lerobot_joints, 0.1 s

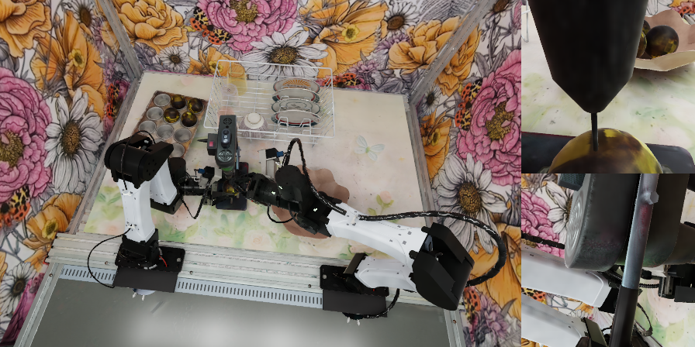R joints 59 73 40 15 -12 68, 183 61 216, 31 90 -31, 20 -38 -91, 23. L joints -12 119 16 79 66 19, 243 98 45, 17 -97 -16, -98 -18 5, 57. Camera -133 -23 895, 46 3 -89, 10 -99 2
{"right_j1.pos": 58.7, "right_j2.pos": 73.2, "right_j3.pos": 40.4, "right_j4.pos": 14.7, "right_j5.pos": -11.7, "right_j6.pos": 68.4, "right_grip.pos": 24, "left_j1.pos": -12.1, "left_j2.pos": 118.7, "left_j3.pos": 15.9, "left_j4.pos": 79.3, "left_j5.pos": 66.4, "left_j6.pos": 19.0, "left_grip.pos": 61}

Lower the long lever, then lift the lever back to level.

{"right_j1.pos": 58.4, "right_j2.pos": 70.1, "right_j3.pos": 43.4, "right_j4.pos": 7.7, "right_j5.pos": -12.2, "right_j6.pos": 67.2, "right_grip.pos": 28, "left_j1.pos": -12.1, "left_j2.pos": 118.7, "left_j3.pos": 15.9, "left_j4.pos": 79.3, "left_j5.pos": 66.4, "left_j6.pos": 19.0, "left_grip.pos": 58}
